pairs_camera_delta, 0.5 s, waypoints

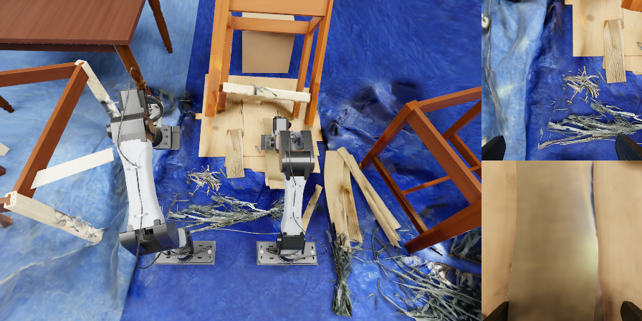R 160 -85 1250, 1 -8 100, 100 1 0, 92. L -244 -63 818, 0 3 100, 100 0 0, 92. Camera 1079, 0 -49 -87

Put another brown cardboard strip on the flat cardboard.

R: position x=+14 y=+8 z=-57 rotation rx=+3.0 ry=+0.0 rz=-1.5 grip=+1 | L: position x=+0 y=+0 z=+0
